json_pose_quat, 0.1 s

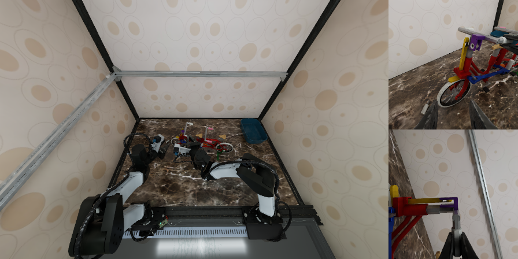R 370 85 220, 95 31 9, -1 -24 97, 11. L 349 222 190, 81 -55 -19, -57 -82 -9, 38. Camera -55 63 793, 65 -1 -76, -1 -100 1
{"right": {"position": [0.370, 0.085, 0.220], "rotation": [0.362, 0.454, 0.500, 0.643], "gripper": 0.011}, "left": {"position": [0.349, 0.222, 0.190], "rotation": [0.156, 0.727, -0.260, 0.615], "gripper": 0.038}}

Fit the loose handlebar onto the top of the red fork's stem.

{"right": {"position": [0.369, 0.086, 0.220], "rotation": [0.364, 0.451, 0.498, 0.645], "gripper": 0.025}, "left": {"rotation": [0.156, 0.727, -0.261, 0.615], "gripper": 0.039}}
